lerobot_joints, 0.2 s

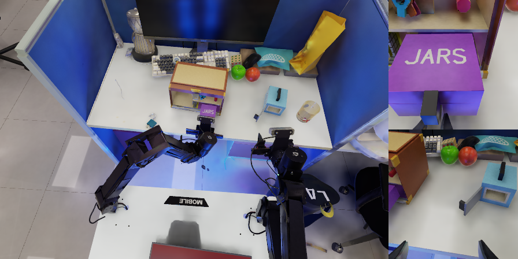R joints -7 26 24 -16 -15 -3, 264 -295 198, 93 12 -33, 12 -99 -2, 56. L joints -58 132 68 36 -47 -20, 395 -66 37, 94 -11 -32, -11 -99 2, 12. Camera -118 -21 908, 48 1 -88, 6 -100 2
{"right_j1.pos": -7.0, "right_j2.pos": 26.4, "right_j3.pos": 23.7, "right_j4.pos": -15.6, "right_j5.pos": -14.9, "right_j6.pos": -3.4, "right_grip.pos": 64, "left_j1.pos": -58.0, "left_j2.pos": 131.6, "left_j3.pos": 68.5, "left_j4.pos": 35.9, "left_j5.pos": -47.3, "left_j6.pos": -19.8, "left_grip.pos": 13}

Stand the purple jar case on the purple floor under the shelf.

{"right_j1.pos": -7.0, "right_j2.pos": 26.4, "right_j3.pos": 23.7, "right_j4.pos": -15.6, "right_j5.pos": -14.9, "right_j6.pos": -3.4, "right_grip.pos": 66, "left_j1.pos": -57.1, "left_j2.pos": 132.9, "left_j3.pos": 69.7, "left_j4.pos": 35.4, "left_j5.pos": -46.3, "left_j6.pos": -19.4, "left_grip.pos": 0}
